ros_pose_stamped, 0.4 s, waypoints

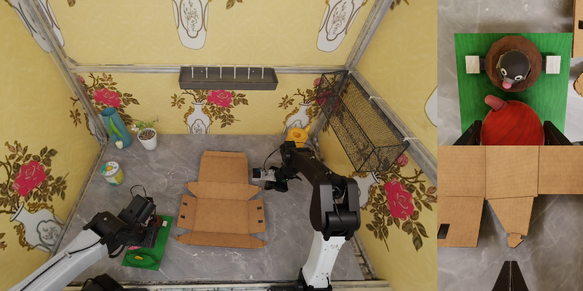R 382 -243 63, 3 37 -93, 100 -6 1, 0. L 177 218 99, 26 -4 -96, -15 -99 0, 57. Camera -68 -16 845, 66 -2 -75, -2 -100 1
right_pose: {position: {x: 0.3816, y: -0.2427, z: 0.0634}, orientation: {x: -0.714, y: -0.673, z: -0.142, w: 0.127}}
right_gripper: {position: 0.0000}
left_pose: {position: {x: 0.1765, y: 0.2182, z: 0.0993}, orientation: {x: 0.988, y: -0.074, z: 0.133, w: 0.009}}
left_gripper: {position: 0.0567}

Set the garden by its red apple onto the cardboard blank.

right_pose: {position: {x: 0.3816, y: -0.2427, z: 0.0634}, orientation: {x: -0.714, y: -0.673, z: -0.142, w: 0.126}}
left_pose: {position: {x: 0.2130, y: 0.1478, z: 0.1338}, orientation: {x: 0.948, y: -0.295, z: 0.118, w: 0.035}}
left_gripper: {position: 0.0403}
